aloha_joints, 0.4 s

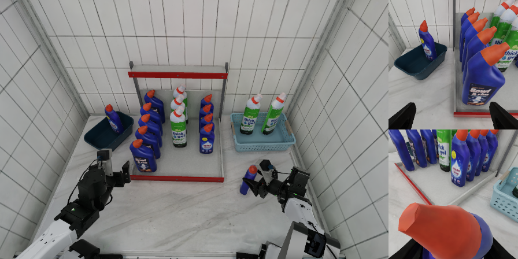R joints -19 71 27 -2 -62 -43, 298 -277 134, 67 66 -33, 71 -70 2, 65. L joints -24 45 26 -1 -22 -8, 300 241 209, 95 -1 -32, -1 -100 0, 86. Camera -116 -57 900, 65 1 -76, 1 -100 0
[-0.415, 0.780, 0.455, -0.022, -0.386, -0.132, 0.94, -0.326, 1.236, 0.477, -0.033, -1.078, -0.754, 0.71]

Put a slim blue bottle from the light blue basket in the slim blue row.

[-0.476, 0.823, 0.452, 0.038, -0.305, -0.103, 1.00, -0.326, 1.241, 0.471, -0.066, -1.055, -0.761, 1.00]
